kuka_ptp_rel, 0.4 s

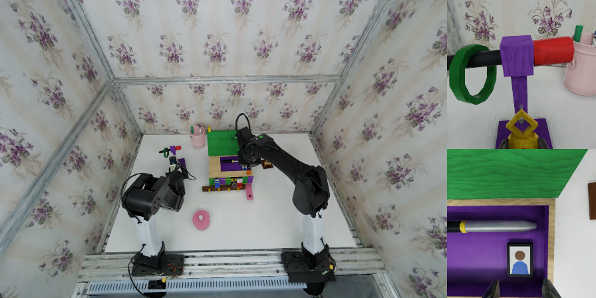R joints 31 119 107 -61 8 29, 413 -81 138, 33 3 -94, 2 -100 -3, 40. L joints -13 113 30 73 -26 -3, 441 279 98, 96 23 -15, 23 -97 0, 23. Camera -118 48 884, 64 -2 -77, -2 -100 0

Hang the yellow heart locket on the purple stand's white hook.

R: GRIP(40.2)
L: PTP_REL {A1 -0.02, A2 0.01, A3 0.12, A4 -0.10, A5 -0.03, A6 0.00}
L: GRIP(0.0)
